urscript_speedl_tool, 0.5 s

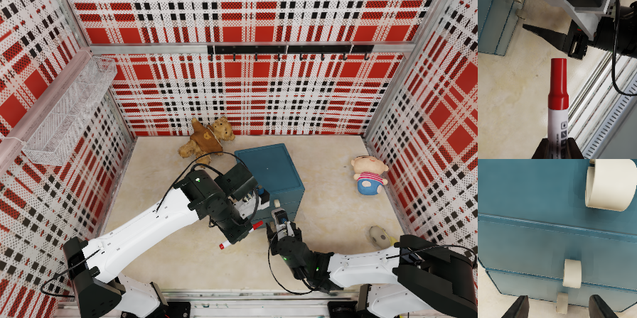R 114 768 368, -28 36 89, 94 -8 33, 47. L 5 640 281, 34 94 2, 55 -18 -82, 14. Camera 881, 0 77 64, 100 1 0

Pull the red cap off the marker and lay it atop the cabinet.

speedl(in_tool([0.028, 0.008, -0.063, 0.25, 0.28, -0.57]), a=5) # right
rq_move(123) # right
speedl(in_tool([0.000, 0.000, 0.000, 0.00, 0.00, 0.00]), a=5) # left
rq_move(255) # left
